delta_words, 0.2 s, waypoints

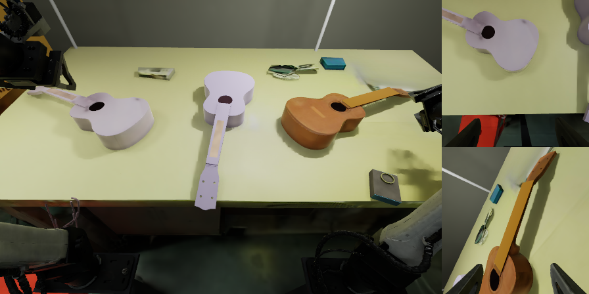R 600 405 514, 9 44 90, 52 75 -42, 71. L -344 242 370, 0 87 50, 100 0 -1, 80. Camera 553, 0 76 65, 100 0 0

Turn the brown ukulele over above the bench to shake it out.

R right 3 up 8 away 63 tipaway 10 ccw 2 tipleft 20 open 1 L right 0 tipaway 0 open 1
